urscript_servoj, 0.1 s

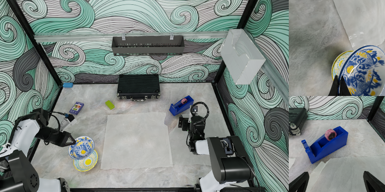R joints 3 90 22 43 8 1, 386 -311 93, 91 -10 -41, -9 -100 4, 93. L joints 20 79 57 -71 28 44, 225 301 132, 11 -47 -88, -41 -82 39, 5. Camera -131 -61 896, 65 1 -76, 0 -100 -1
servoj([0.0557, 1.5735, 0.3808, 0.7501, 0.1316, 0.0208]) # right
rq_move(0) # right
servoj([0.3498, 1.3863, 0.9977, -1.2341, 0.4950, 0.7602]) # left
rq_move(241) # left

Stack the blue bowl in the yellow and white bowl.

servoj([0.3634, 1.3463, 0.9643, -1.2928, 0.5314, 0.8376]) # left
rq_move(255) # left
